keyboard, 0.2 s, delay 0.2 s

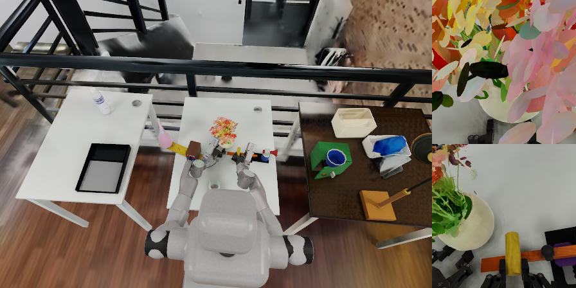R 128 1239 681, -6 54 84, 93 34 -15, 19. L 25 1265 742, 48 44 76, 84 0 -54, 39. Camera 1279, 0 85 52, 100 0 0

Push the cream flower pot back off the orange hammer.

R> x15 L> d6 w16 q3 x2
